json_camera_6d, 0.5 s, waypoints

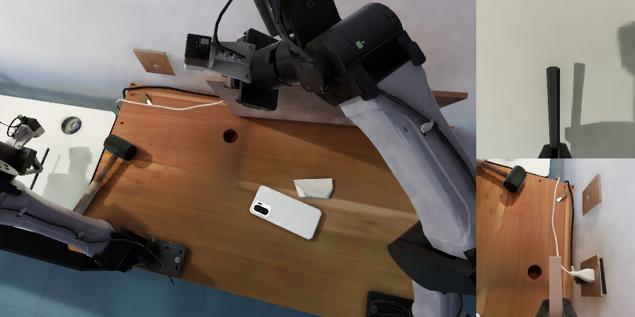R -13 -129 474, -56 -6 83, 12 -99 1, 9. L -552 27 780, 13 34 93, 97 15 -18, 6. Camera 712, -11 -33 -94
{"right": {"position": [-0.013, -0.129, 0.474], "rotation": [-0.821, -0.104, -0.562, 0.118, -0.993, 0.012], "gripper": 0.009}, "left": {"position": [-0.552, 0.027, 0.780], "rotation": [0.201, -0.930, 0.308, 0.972, 0.149, -0.184], "gripper": 0.006}}

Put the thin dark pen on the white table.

{"right": {"position": [-0.013, -0.129, 0.474], "rotation": [-0.821, -0.105, -0.562, 0.118, -0.993, 0.013], "gripper": 0.006}, "left": {"position": [-0.554, 0.035, 0.798], "rotation": [0.207, -0.929, 0.306, 0.967, 0.148, -0.205], "gripper": 0.000}}
